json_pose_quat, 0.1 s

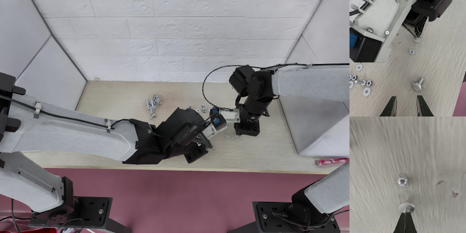R 252 -194 35, 3 2 -100, 98 -17 2, 3. L 196 -65 83, 49 -60 -64, -86 -46 -22, 26. Camera -85 12 569, 60 3 -80, 3 -100 -1
{"right": {"position": [0.252, -0.194, 0.035], "rotation": [0.000, 0.766, 0.643, 0.017], "gripper": 0.003}, "left": {"position": [0.196, -0.065, 0.083], "rotation": [0.126, 0.751, -0.503, 0.408], "gripper": 0.026}}

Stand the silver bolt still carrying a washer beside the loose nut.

{"right": {"position": [0.245, -0.200, 0.024], "rotation": [0.001, 0.763, 0.646, -0.001], "gripper": 0.000}, "left": {"position": [0.188, -0.061, 0.061], "rotation": [0.117, 0.753, -0.517, 0.390]}}
